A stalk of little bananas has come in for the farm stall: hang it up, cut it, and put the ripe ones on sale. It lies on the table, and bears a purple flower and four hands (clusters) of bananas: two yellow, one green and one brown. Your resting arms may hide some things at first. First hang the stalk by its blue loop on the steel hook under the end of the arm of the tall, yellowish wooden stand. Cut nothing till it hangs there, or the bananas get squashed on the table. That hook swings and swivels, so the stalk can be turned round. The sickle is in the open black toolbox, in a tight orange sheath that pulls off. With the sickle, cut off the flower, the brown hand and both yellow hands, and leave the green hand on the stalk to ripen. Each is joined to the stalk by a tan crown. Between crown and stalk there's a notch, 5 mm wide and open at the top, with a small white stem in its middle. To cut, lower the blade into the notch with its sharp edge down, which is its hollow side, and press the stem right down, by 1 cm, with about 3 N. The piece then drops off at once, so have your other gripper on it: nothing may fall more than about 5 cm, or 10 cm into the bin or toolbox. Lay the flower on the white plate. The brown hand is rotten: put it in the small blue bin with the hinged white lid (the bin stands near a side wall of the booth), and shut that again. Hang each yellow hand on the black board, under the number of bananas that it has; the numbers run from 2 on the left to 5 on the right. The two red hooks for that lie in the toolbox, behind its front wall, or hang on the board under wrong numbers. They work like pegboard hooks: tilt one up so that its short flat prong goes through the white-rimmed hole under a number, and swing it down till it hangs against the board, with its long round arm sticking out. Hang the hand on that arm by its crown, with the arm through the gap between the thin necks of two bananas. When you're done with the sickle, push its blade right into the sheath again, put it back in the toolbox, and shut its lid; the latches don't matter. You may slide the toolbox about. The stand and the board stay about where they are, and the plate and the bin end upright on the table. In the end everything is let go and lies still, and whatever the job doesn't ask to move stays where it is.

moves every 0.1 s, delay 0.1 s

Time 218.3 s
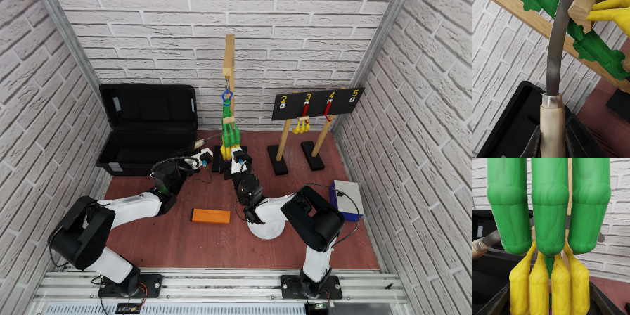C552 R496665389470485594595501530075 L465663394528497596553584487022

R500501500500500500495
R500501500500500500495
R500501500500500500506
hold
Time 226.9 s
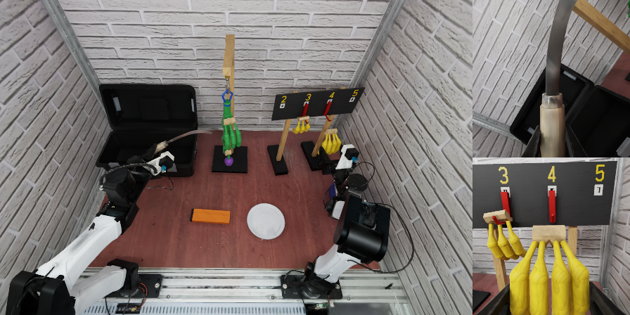C552 R590661394485480597599503516074 L434650378523497597552585490022

R505499504 L495523490496504499490
R505500504 L516538492494505500490
R505500504 L523549495492504501490
R504501504 L517538497495502501490
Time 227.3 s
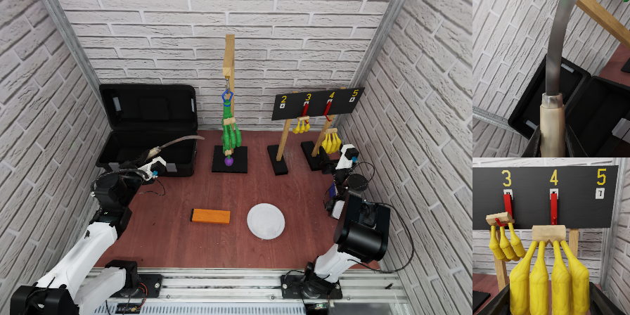C552 R590661395485479596599502516074 L431656375525501597552584486022

R503499502 L510527500498499501490
L506520500500498501490
L507520500500498501490
L506519500
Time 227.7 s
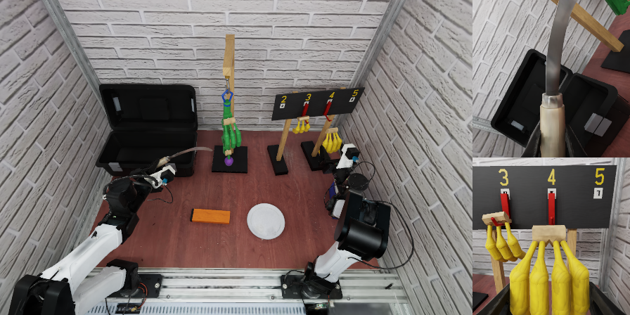C552 R591660395485478596599502516074 L435666374527508596550584480022

L504515500501498501490
L503512500
L502509500501499501490
L503510500
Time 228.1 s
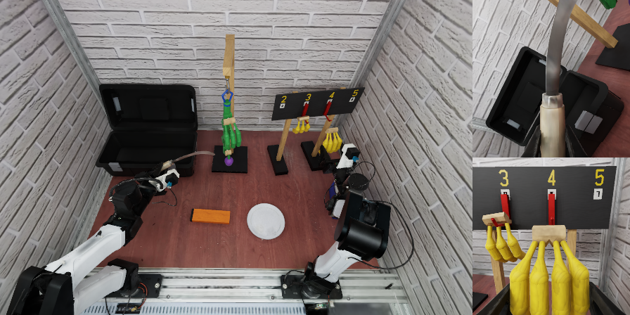C552 R591660395485478596599501516074 L437670374525510596548585479022

L503511499
L504513499500499500490
L503511499
L502506499
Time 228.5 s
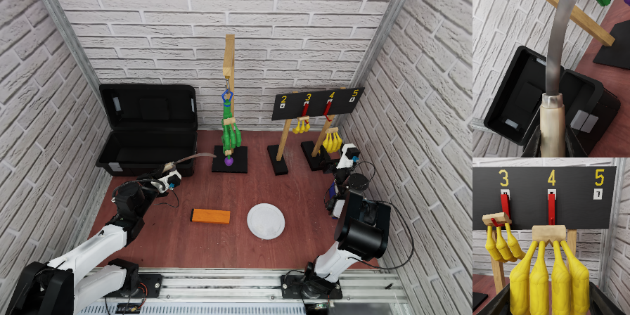C552 R591660395485478596599501516074 L438673374525511596547585478022

L500504500
L500504500
L500504499
L501504499
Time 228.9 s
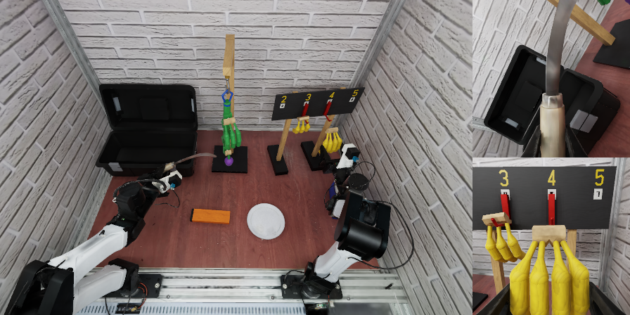C552 R591660395485478596599501516074 L438673374524511596547585479022

L501504499
hold
hold
hold
